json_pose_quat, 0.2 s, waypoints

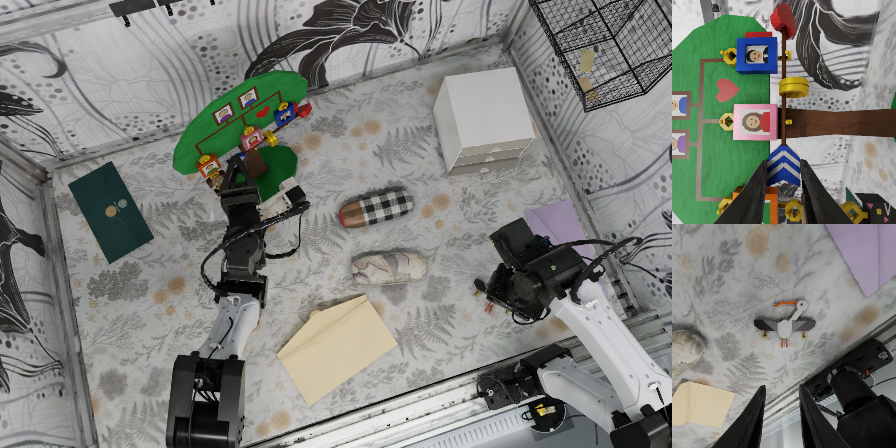R 155 -281 117, -2 0 -100, -75 -66 1, 35. L 530 127 215, 99 -14 3, 4 2 -100, 31. Camera 116 69 1112, 27 -9 -96, -31 -95 0
{"right": {"position": [0.155, -0.281, 0.117], "rotation": [0.004, 0.912, -0.410, -0.009], "gripper": 0.035}, "left": {"position": [0.530, 0.127, 0.215], "rotation": [0.478, -0.447, 0.532, -0.537], "gripper": 0.031}}

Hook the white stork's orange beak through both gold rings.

{"right": {"gripper": 0.034}, "left": {"position": [0.527, 0.124, 0.219], "rotation": [0.476, -0.442, 0.534, -0.542], "gripper": 0.000}}
